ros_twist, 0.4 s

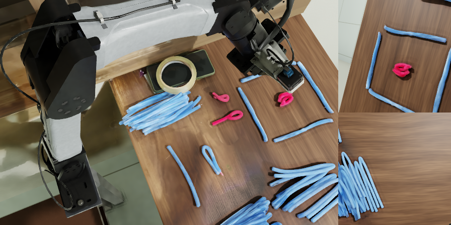R 280 -272 313, 48 -3 -88, -3 -100 1, 92. L 464 203 179, 50 -39 -77, -87 -24 -44, 18. Camera 154 4 758, 13 32 -94, 92 -38 0

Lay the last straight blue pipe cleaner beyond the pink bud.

right_twist: {linear: {x: 0.000, y: 0.000, z: 0.000}, angular: {x: 0.00, y: 0.00, z: 0.00}}
right_gripper: {position: 0.092}
left_twist: {linear: {x: -0.047, y: 0.021, z: 0.033}, angular: {x: -0.04, y: 0.00, z: 0.06}}
left_gripper: {position: 0.019}
